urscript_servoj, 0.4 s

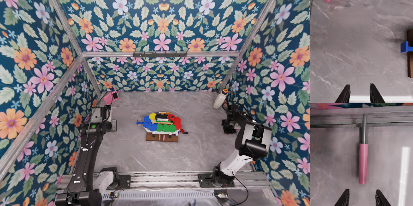R joints -22 100 65 -45 12 71, 302 -466 46, 5 -26 -96, -100 5 -7, 35. L joints 5 58 60 -56 3 3, 268 316 212, 57 1 -82, 1 -100 0, 28. Camera -119 62 883, 64 -1 -77, -1 -100 0
servoj([-0.3884, 1.7414, 1.1376, -0.7883, 0.2114, 1.2308]) # right
rq_move(161) # right
servoj([0.0799, 1.0166, 1.0532, -0.9793, 0.0506, 0.0444]) # left
rq_move(179) # left

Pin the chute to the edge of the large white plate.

servoj([-0.4080, 1.7929, 1.0759, -0.6664, 0.2093, 1.2038]) # right
rq_move(163) # right
